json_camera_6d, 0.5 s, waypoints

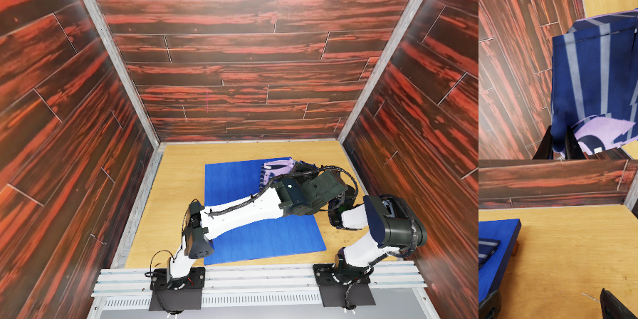R 390 104 919, -8 -53 85, 100 -1 9, 92. L 196 22 650, 10 -52 85, -26 81 52, 12. Camera 867, -1 -66 -75
{"right": {"position": [0.390, 0.104, 0.919], "rotation": [0.041, -0.849, -0.526, 0.996, -0.008, 0.091], "gripper": 0.092}, "left": {"position": [0.196, 0.022, 0.650], "rotation": [0.959, 0.277, 0.052, -0.263, 0.811, 0.523], "gripper": 0.012}}

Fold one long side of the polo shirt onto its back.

{"right": {"position": [0.390, 0.104, 0.919], "rotation": [0.041, -0.849, -0.527, 0.996, -0.008, 0.091], "gripper": 0.092}, "left": {"position": [0.183, 0.141, 0.658], "rotation": [0.975, 0.191, 0.113, -0.220, 0.887, 0.405], "gripper": 0.000}}
